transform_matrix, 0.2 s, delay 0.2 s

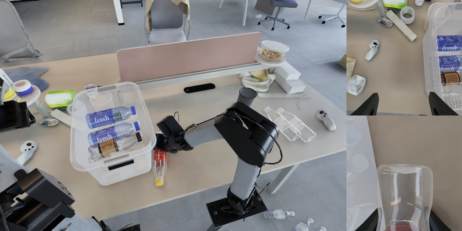R 327 -8 28, 49 36 -79, -15 -86 -49, 59. L 305 387 339, 54 3 -84, 6 -100 1, 70. Camera -115 45 719, 65 -18 -74, -26 -97 0
right matrix: 0.859 -0.150 0.489 0.327 -0.357 -0.860 0.363 -0.008 0.367 -0.487 -0.793 0.028; gripper: 0.059
left matrix: 0.838 0.065 0.542 0.305 0.058 -0.998 0.030 0.387 0.543 0.006 -0.840 0.339; gripper: 0.070

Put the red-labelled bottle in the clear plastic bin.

right matrix: 0.865 -0.146 0.479 0.325 -0.352 -0.858 0.374 -0.007 0.357 -0.492 -0.794 0.028; gripper: 0.053
left matrix: 0.838 0.064 0.542 0.305 0.057 -0.998 0.030 0.387 0.543 0.006 -0.840 0.339
